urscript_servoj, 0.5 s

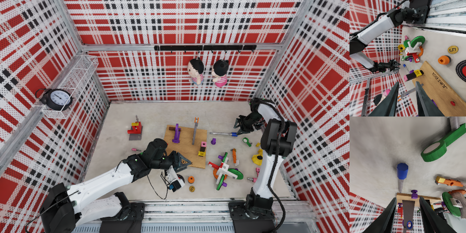R joints -13 127 107 -73 -22 74, 419 -333 86, 2 37 -93, -100 -5 -4, 47. L joints -49 62 38 -11 30 104, 152 3 203, 9 -87 -48, -14 47 -87, 35. Camera -126 56 880, 64 0 -77, -1 -100 0
servoj([-0.2207, 2.2093, 1.8595, -1.2767, -0.3772, 1.2868]) # right
rq_move(127) # right
servoj([-0.8486, 1.0780, 0.6708, -0.1841, 0.5273, 1.8160]) # left
rq_move(159) # left

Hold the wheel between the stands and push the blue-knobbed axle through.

servoj([-0.2873, 2.3090, 1.9201, -1.2790, -0.4580, 1.3215]) # right
rq_move(126) # right
rq_move(160) # left
